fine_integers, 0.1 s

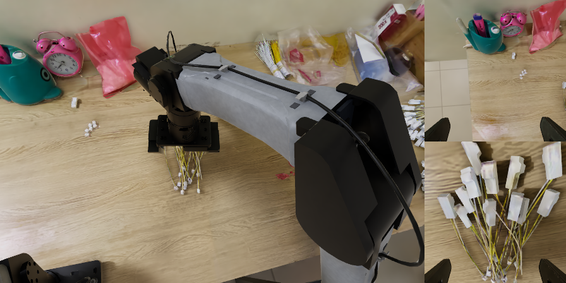R 285 32 45, -2 -1 -100, 9 -100 1, 91. L 261 359 310, 45 10 -89, 22 -97 0, 92. Camera 56 10 565, 44 -7 -90, 5 -99 10
28480,3164,4512,31307,1397,-306,9126,26150,35906,31002,-29828,-3383,-7286,9220

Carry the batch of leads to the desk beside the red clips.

28351,3113,4362,31267,1463,-365,9176,26162,35911,31023,-29823,-3385,-7304,9220
